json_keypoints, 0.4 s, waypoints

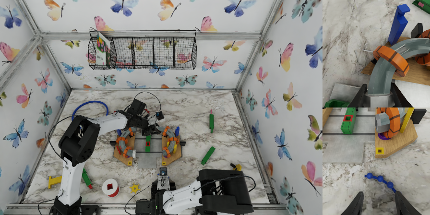R 129 -70 37, 78 -1 -63, 0 -100 1, 51. L 392 -39 62, 12 -71 -69, -99 -16 -1, 37. Camera -122 -60 883, 63 0 -78, 0 -100 0
{"right": {"points": [36.1, -69.5, 112.6, 129.2, -34.9, 36.6, 129.1, -105.5, 37.1]}, "left": {"points": [377.4, 46.6, 144.8, 363.8, -43.3, 61.5, 419.7, -34.3, 62.0]}}

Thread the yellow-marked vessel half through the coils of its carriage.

{"right": {"points": [36.2, -70.3, 112.3, 129.1, -35.2, 36.1, 129.3, -106.6, 36.9]}, "left": {"points": [383.8, 41.8, 146.3, 367.3, -45.9, 61.7, 420.3, -39.7, 61.8]}}
